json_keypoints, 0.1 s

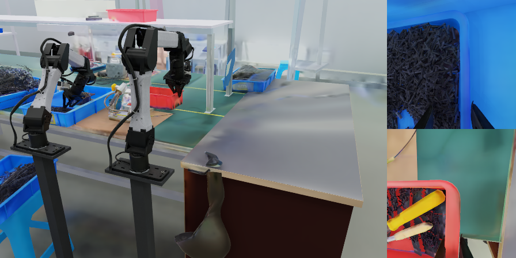R 366 -205 174, 29 13 -95, 0 -99 -13, 12. L 379 439 31, -29 46 -84, 95 4 -30, 39. Camera -773 -751 556, 85 35 -40, 38 -92 0
{"right": {"points": [331.6, -219.9, 288.0, 366.4, -188.5, 176.3, 366.5, -220.8, 172.0]}, "left": {"points": [412.9, 383.5, 131.5, 406.7, 439.8, 21.7, 350.5, 437.7, 39.6]}}

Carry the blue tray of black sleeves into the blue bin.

{"right": {"points": [331.4, -220.1, 288.0, 366.4, -194.7, 175.6, 366.5, -214.6, 172.9]}, "left": {"points": [413.8, 365.7, 191.9, 419.0, 422.5, 82.1, 360.8, 423.5, 96.2]}}
